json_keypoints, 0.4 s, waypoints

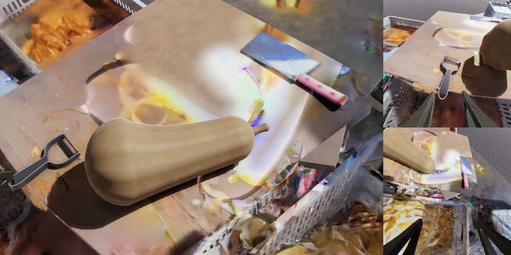R 345 -216 167, 63 37 -68, 64 -74 20, 94. L 443 412 83, 65 -53 -55, -61 -79 4, 47. Camera 17 2 702, 60 8 -80, -6 -99 -15
{"right": {"points": [269.3, -259.9, 248.6, 308.8, -173.4, 155.9, 382.0, -258.0, 178.3]}, "left": {"points": [365.8, 475.1, 149.5, 422.9, 385.4, 84.5, 464.0, 438.5, 82.1]}}

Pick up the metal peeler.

{"right": {"points": [323.7, -212.3, 188.9, 351.1, -111.9, 106.3, 441.5, -160.4, 155.9]}, "left": {"points": [416.9, 507.4, 102.6, 467.7, 403.5, 56.6, 518.4, 446.3, 64.4]}}
